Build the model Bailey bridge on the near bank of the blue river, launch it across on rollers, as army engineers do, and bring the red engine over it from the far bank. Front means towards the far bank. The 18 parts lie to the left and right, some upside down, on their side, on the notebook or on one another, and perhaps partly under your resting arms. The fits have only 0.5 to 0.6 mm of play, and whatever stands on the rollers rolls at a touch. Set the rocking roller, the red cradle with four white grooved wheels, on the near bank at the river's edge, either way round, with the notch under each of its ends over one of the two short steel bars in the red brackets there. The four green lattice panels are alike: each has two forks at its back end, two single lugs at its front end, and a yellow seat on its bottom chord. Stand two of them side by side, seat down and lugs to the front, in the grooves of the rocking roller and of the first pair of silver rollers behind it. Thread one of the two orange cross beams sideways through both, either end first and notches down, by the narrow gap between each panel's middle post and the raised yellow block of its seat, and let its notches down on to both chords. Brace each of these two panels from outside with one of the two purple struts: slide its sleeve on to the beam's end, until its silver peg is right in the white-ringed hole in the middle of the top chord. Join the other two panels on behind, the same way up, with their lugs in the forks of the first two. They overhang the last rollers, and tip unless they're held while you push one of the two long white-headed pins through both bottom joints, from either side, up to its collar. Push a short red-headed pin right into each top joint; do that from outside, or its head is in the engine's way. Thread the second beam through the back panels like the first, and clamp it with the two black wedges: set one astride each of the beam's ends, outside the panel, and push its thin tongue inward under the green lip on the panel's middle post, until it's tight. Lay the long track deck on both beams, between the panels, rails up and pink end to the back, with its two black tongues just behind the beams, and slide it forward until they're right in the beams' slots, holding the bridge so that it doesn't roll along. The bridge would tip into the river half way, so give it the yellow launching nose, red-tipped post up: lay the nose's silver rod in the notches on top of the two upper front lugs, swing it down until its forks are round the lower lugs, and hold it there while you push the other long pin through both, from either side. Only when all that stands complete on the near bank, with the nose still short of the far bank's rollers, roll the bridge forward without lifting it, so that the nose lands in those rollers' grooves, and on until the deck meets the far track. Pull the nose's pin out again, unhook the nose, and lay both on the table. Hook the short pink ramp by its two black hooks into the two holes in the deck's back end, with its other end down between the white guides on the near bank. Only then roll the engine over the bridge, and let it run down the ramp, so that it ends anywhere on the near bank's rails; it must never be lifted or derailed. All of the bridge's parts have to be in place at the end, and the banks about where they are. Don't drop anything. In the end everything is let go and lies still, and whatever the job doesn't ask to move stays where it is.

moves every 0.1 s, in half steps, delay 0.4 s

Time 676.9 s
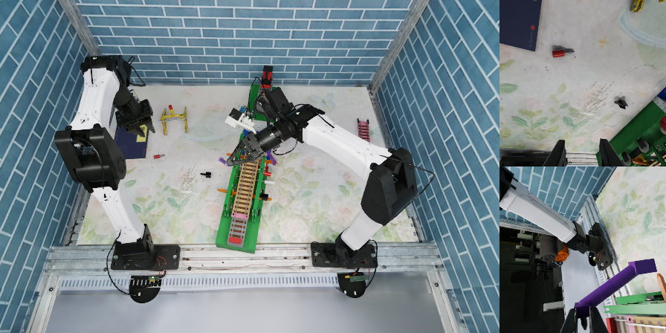C560 R490658341416538461518587546012 L425677379520598499592482535030

R504486480498496504490 L522460492526540488500
R504488480498496504490 L516464494522528492500
R504486480 L514466495522526492500
R505486485 L516466494522526492500
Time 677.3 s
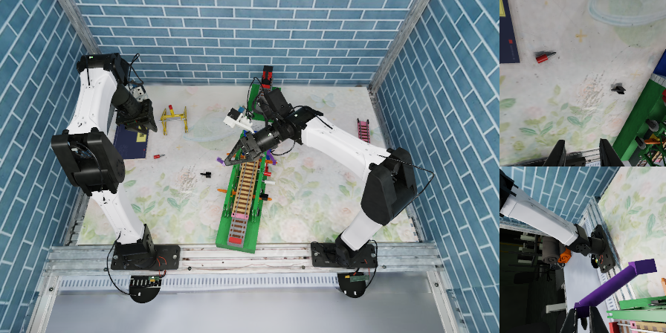C560 R488658341415536461517588545012 L429674378526596502596474509030

R503488492 L518464493523528490500
R502492496 L516464494523526490500
L513468497519518491500
L509472498516512494500
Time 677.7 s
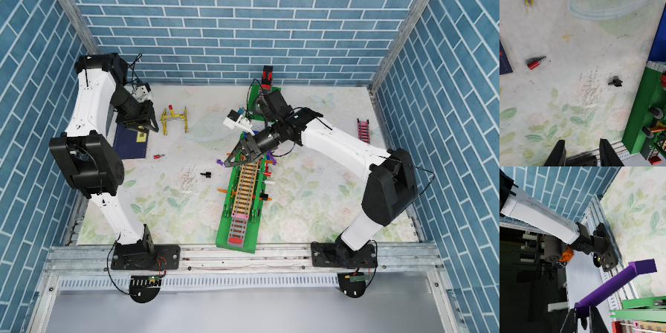C560 R489657339415535460516588544012 L430672377530595503595470494030

L507474499514506495500
L504474499512504495500
L506474500512502495500
L506476500510502496500
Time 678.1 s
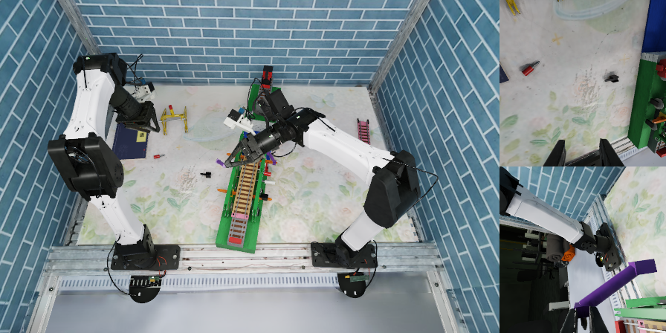C560 R489656338415534459514588545012 L432671376533594505593469483030

L504484502509500498500
L501492504
L498498504
L498504504
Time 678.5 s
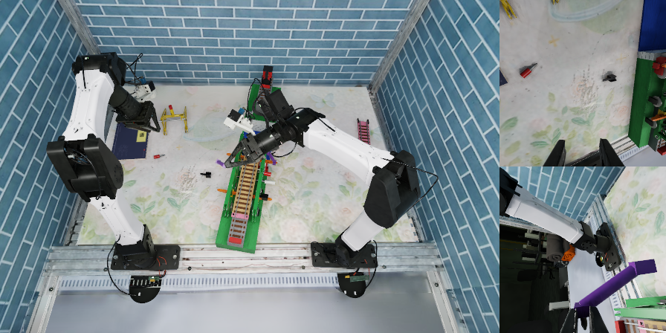C560 R489656338415534459514588545012 L433669376534594506592468480030

L498504504
L498504504
L498504501
hold
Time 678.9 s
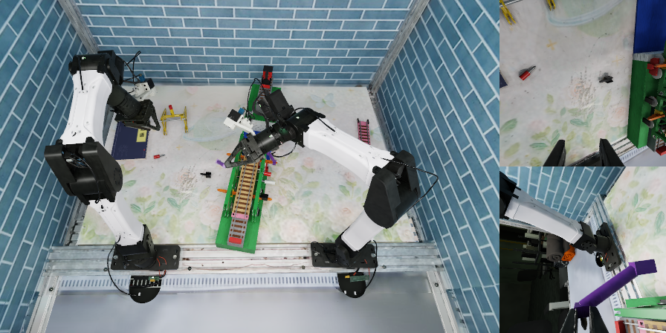C560 R489656338415534459514588545012 L433667376535593509592468478030

hold
hold
hold
L509496495506514498500
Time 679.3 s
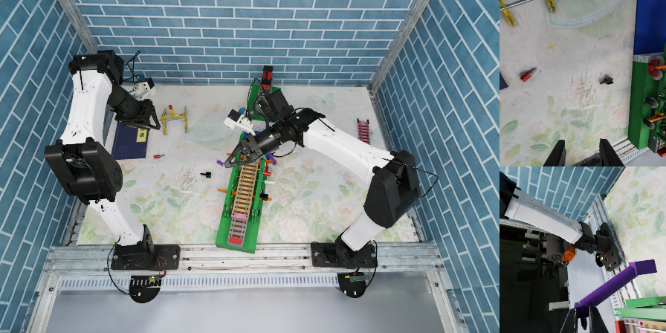C560 R489656338415534459514588545012 L433667376535593510592468478030

L516492491512528495500
L525486486518542493500
L530476482525548492500
L533472480528552489500
L535472480530554489500
L538474480529554488500
L540476479529556488500
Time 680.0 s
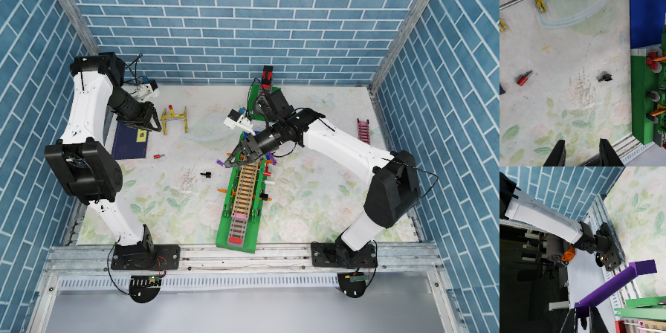C560 R489656338415534459514588545012 L434667375538592508588467467030

L544476477529556488500
L544476475530556489500
L546476470529554488500
L546476470531554486500
